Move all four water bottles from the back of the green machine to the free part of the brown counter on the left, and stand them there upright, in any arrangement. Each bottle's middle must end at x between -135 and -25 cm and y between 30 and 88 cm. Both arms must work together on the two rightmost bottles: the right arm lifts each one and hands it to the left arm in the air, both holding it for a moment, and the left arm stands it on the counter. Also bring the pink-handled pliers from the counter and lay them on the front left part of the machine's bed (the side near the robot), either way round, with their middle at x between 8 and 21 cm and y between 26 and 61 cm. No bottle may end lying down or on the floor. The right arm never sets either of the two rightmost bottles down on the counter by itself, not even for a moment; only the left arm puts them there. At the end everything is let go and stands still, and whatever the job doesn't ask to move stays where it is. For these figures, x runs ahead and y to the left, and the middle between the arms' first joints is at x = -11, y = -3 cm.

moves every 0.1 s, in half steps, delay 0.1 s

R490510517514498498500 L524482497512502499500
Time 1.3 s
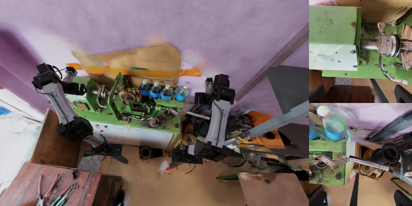C559 R581665352503590544600501491095 L390662368506587548599499490095

R479520535529494498500 L546464495522504496500
R471522550541492499500 L571446492532506495500
R470504563553492497500 L587430492540508495500
R480482560549494496500 L569444495531506493500
R481480566551494498500 L568452497529506492500
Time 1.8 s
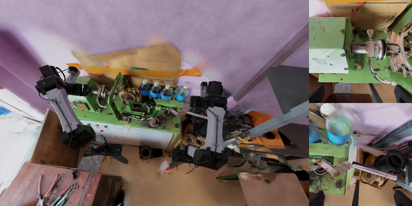C559 R577675356502583555600501496095 L401655365508579560599501486095

R478482569552494500500 L569458501528508490500
R479486556544494500500 L563466501524508489500
R477482559548492501500 L570458497526508490500
R475476565554492501500 L576456497529510492500
R476478555548494501500 L568466497525508493500
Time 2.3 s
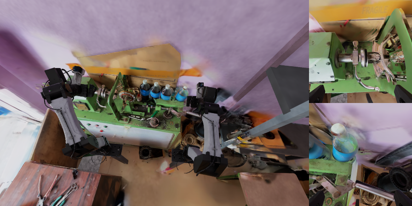C559 R573680364500570571600501500095 L413650364514571569598499481095

R473474558551492502500 L569464495525508493500
R474470563554492501500 L569462495525506493500
R478470554549494503500 L558468498521506494500
R476468553549492503500 L555468497519504495500
R476460555551492502500 L549470498519502495500
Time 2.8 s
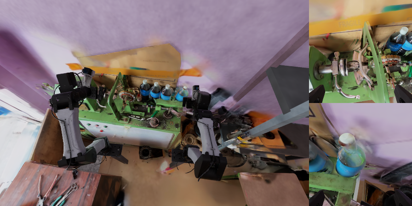C559 R569685371496556583600501504095 L428646362523562575596499472095

R475464551551492502500 L555474497517504495500
R480460539540494503500 L531478499515498496500
R485458535536496502500 L521476502513496496500
R488460530530496502500 L520480503512496497500
R487472527526496503500 L525482501512498497500
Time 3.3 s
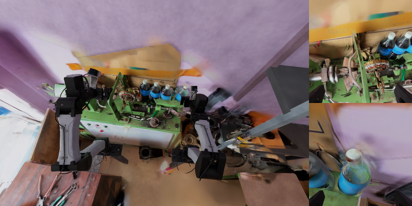C559 R567684377494540591600501507095 L437644361528557577595498467095

R488478522521496502500 L520484498512498497500
R487478518520496503500 L515482500512496497500
R488476516520496503500 L511480501510496497500
R488478516518496503500 L513482502510498497500
R488480516518496503500 L513482501510498497500
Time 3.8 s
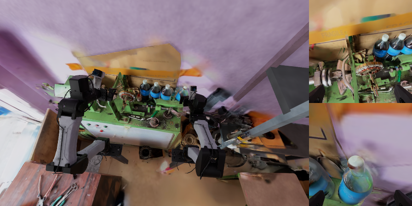C559 R566684379493534594600501508095 L442644360530556578594498465095

R487482514515496502500 L513482501510498497500
R491480511513496502500 L506484500510498497500
R492480509511498501500 L501484502510496497500
R493480506511498501500 L497486503508496498500
R493482506509498502500 L499484502508498500500
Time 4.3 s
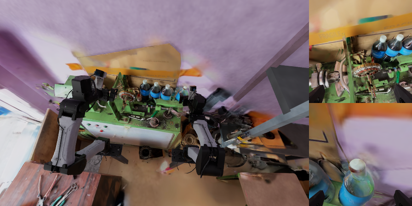C559 R565684380492531595600501508095 L443644360530555578594498465095

R493484506509498502500 L498484501508498500500
R493486506507498502500 L500484500508498498500
R495492504 L500486500506500498500
R498496501 L500490500
L501496502
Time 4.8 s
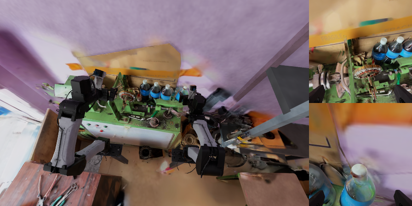C559 R564682381491527596600501509095 L443642360530552580594499466095

hold
hold
hold
hold
R497514526500500500488
R494528554500500500488
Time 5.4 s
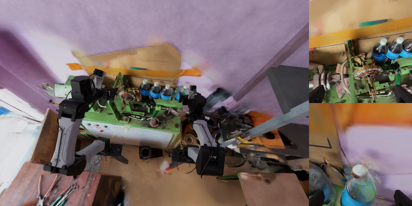C559 R564682382490527596600501510089 L443642360530552580594499466095

R493530562500500500494
R495510562504502499488
R499474561512502499488
R500458558518504497484
R502464549514504498490
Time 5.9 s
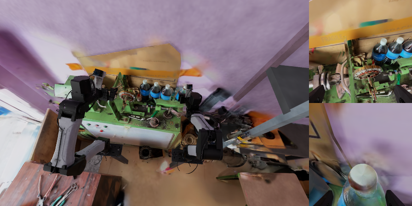C559 R562692392489532594599502511067 L443642360530552580594499466095

R502474535510504499495
R504474530508504500500
R504472522510504499460
R503472518508504498460
R502474514508502498460
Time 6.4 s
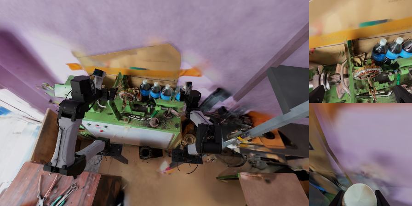C559 R563692395491531595600502509035 L443642360530552580594499466095

R498476513506500498466
R497478511506498498467
R497480511506498498468
R497482511504498499469
R496482509504498499470
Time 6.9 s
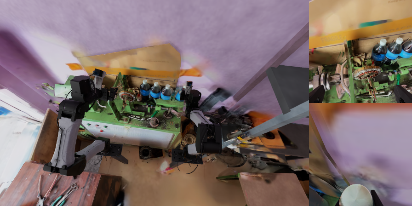C559 R563691396491530595600501509031 L443642360530552580594499466095

R498484507
R498474507511500501490 L514500492506506498500
R500464508515500502490 L529498485510510497500
R503452510517500501490 L543500482513516494500
R503438510520500503490 L546500481513516494500
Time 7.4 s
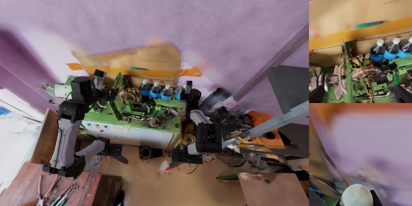C559 R563691396491530595600501509030 L447641358536549580591499460095

R505422511520500503490 L542502488512514492500
R507406510521500502490 L543502490512514492500
R507386510524498504490 L541502490514512492500
R509366508526498503490 L543502492514512492500
R506342507530498504490 L543500492514512490500
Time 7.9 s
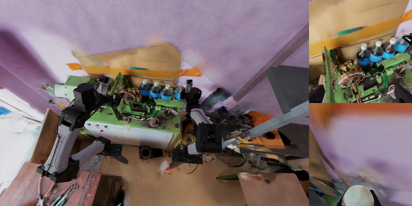C559 R564690397492536593600501509027 L457641352549540578585500447095

R502342506534498503490 L527498499510506493500
R501346504540498503490 L512498505507500494500
R502354501542498502490 L500500508503496497500
R504330501544498502490 L515504500505502495500
R504330501544498502490 L514508498
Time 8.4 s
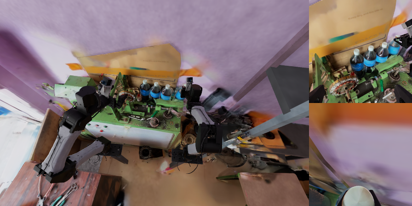C559 R564688397491540591600502509027 L460639351553534577582500443095

R502332501546498501490 L513508501
R502340501549498503490 L504506505
R505346503549500503490 L502508506
R505348503548500501490 L502510506
R505346503548500501490 L500512506
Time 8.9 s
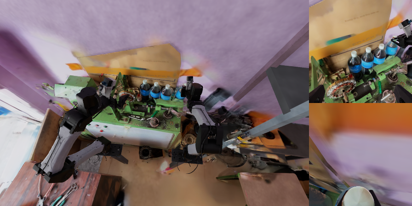C559 R563686397490541591600502509027 L462639351555532577581500442095

R503352503546500501490 L499508504
R504336507544500502490 L513502496503502497500
R507336509537502500490 L526498488507508494500
R507368509529502500490 L526498488509510493500
R504376499524500497490 L523494491509508493500
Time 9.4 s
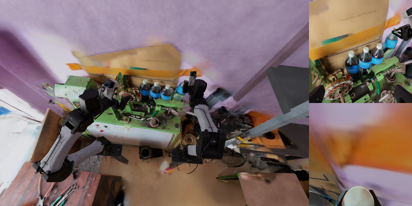C559 R563667397489531594599503511027 L465641349558530575579499439095

R503378489520498498490 L524492491509508493500
R503376482518498497490 L530490489509510493500
R496384464516494498490 L528492490509510493500
R487404448512488497490 L526492490510510493500
R482424438505484496490 L526492490510510493500
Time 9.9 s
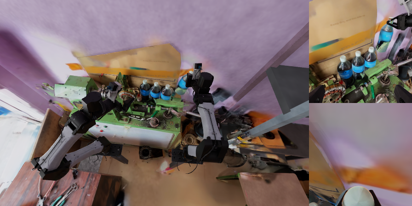C559 R563647392486525596599504514027 L471641347565525572575499433095

R486454458501488496490 L519492493509508493500
R472462466501486496490 L521490492507508494500
R456464471503484495490 L523490491509508493500
R445460466503482495490 L530492487508510491500
R453462474505484495490 L519494493507508494500
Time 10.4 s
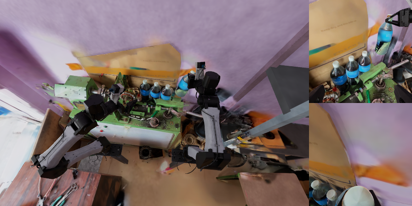C559 R558639382478529593598504522027 L476640345570519568570499428095

R443456477509484495490 L519492493507506494500
R438456480509486495490 L521490492508508491500
R428458481509486495490 L528494488508512491500
R447470490507490496490 L519494493505508495500
R452468491508492498490 L522490490507510494500
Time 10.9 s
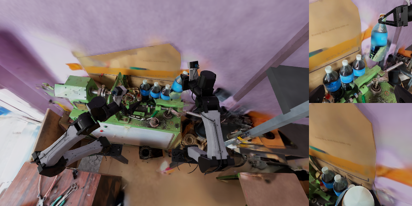C559 R543632375465529589593504536027 L480640343574514565566499425095

R450466491508494498490 L525490487506510492500
R437460491508492498490 L531494485506512492500
R448466498508494500490 L524498491505510495500
R449466502506494500490 L512494499503504497500
R446470507504494499490 L506496500
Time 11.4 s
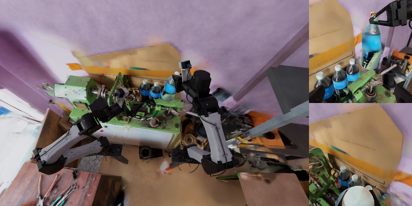C559 R532625367456528585589503545027 L484639341578509561562499421095

R437468505503494497490 L506500500
R447480517 L506502500
R443482518501494498490 L504502501
R440484521499494498490 L504504501
R431478522499494496490
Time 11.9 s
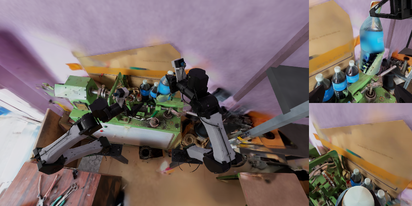C559 R522618362449528582585502552027 L484639341579508561561499421095

R438482524501494498490
R443486525502496499490
R452494528501498498490
R452496530501500498490
R451498533501500498490
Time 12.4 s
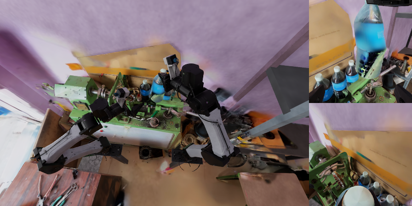C559 R513612358442529577580502560026 L485639341579509561561499421095

R455498534501500498490
R462500536
R465502537502502499490
R465504537
R462504536
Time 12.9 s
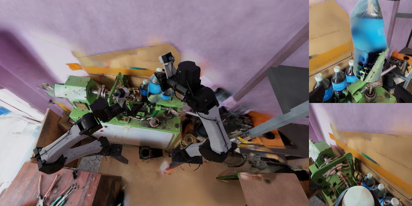C559 R509610357440530574578502562026 L485639341579509561561499421095

R460502536504502499490
R465504539
R470506542
R474508541
R474508541
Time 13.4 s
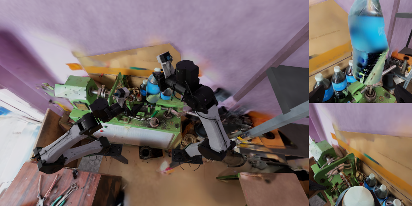C559 R507609356439530573577502563026 L485639341579509561561499421095

R474508541504504499490
R475506543504504501490
R476504538504504501490
R483494528507504502490
R490482515510502505490
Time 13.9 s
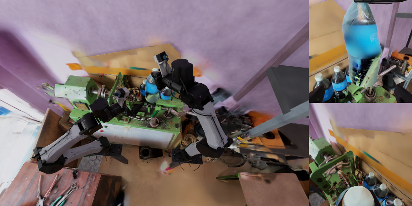C559 R504614361442534574579501562026 L485639341579509561561499421095

R497474505510500507490
R499476502510500507490
R499480502508500506490
R501482502508500506490
R502478499508500506490
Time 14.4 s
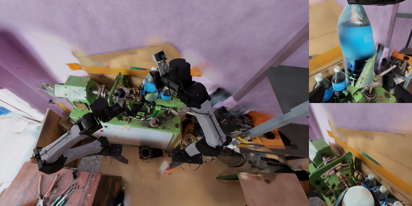C559 R504613362442533574579501562026 L485639341579509561561499421095

R502478499508500506490
R503474497508500506490
R503474497508500506490
R501474498508500506490
R502476499508500506490
R500478500508500506490
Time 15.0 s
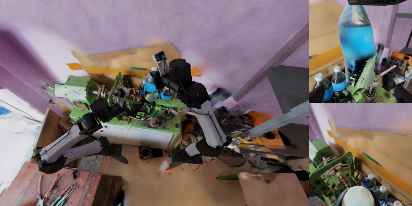C559 R504613361442533574579501562026 L485639341579509561561499421095

R499480502507500504490
R497482505507500504490
R496484507505500505490
R496484507505500505490
R495484505505500505490
R493484506505500505490
R493484506505500505490
R495484505505500505490
R495484505505500505490
R495484505505500505490
R495484505505500505490
R495484505505500505490 L524504518
R495486505505500505490 L547510534
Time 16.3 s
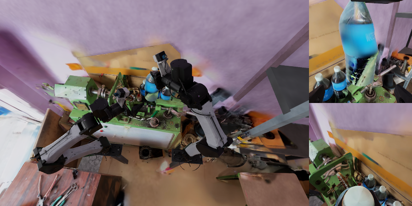C559 R504612361441532575579501562026 L485639341579509561561499421095

R495488505505500505490 L568512549
R496488507505500503490 L552502537
R496488507505500503490 L548486536508500491500
R495488505505500505490 L548472536509500487500
R495488505505500503490 L545466533511500487500
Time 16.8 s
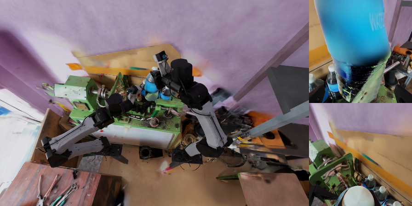C559 R504612361441531575579501562026 L497647350578515560561499421095

R495488505 L542468532509500489500
R496490507 L535464527509500489500
R495488505505500505490 L527456523511500487500
R497486505505500505490 L524460520509500487500
R497486503505500505490 L516468514507500490500
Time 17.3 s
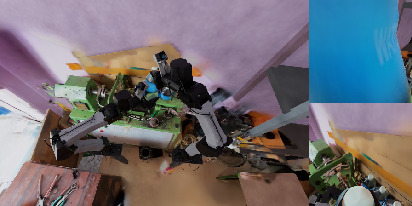C559 R504612361441532574579501562026 L505647356578514560561499421095

R497486503505500505490 L512468511506500492500
R497486503505500505490 L506468507506500492460
R497486503505500505490 L503470503506500492460
R497486505505500505490 L502472499506502492460
R497484505505500505490 L505472495506504492460
